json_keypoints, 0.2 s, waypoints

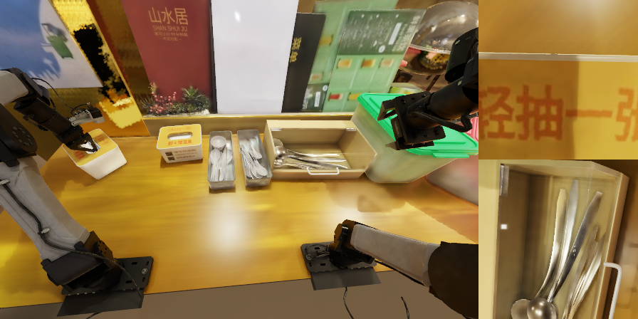R 220 -414 286, 51 -23 -83, -86 -8 -50, 70. L 401 503 102, 16 -16 -97, -66 -75 2, 72. Camera -76 -3 543, 65 -7 -76, -8 -100 3
{"right": {"points": [159.1, -385.6, 385.6, 258.5, -410.0, 308.6, 181.2, -417.3, 263.5]}, "left": {"points": [382.0, 521.7, 218.5, 370.7, 468.2, 102.3, 431.2, 537.0, 100.9]}}

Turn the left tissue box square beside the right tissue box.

{"right": {"points": [159.2, -385.7, 385.6, 258.6, -410.3, 308.5, 181.2, -417.4, 263.4]}, "left": {"points": [391.2, 480.6, 216.8, 393.2, 424.7, 101.0, 439.4, 504.7, 100.0]}}
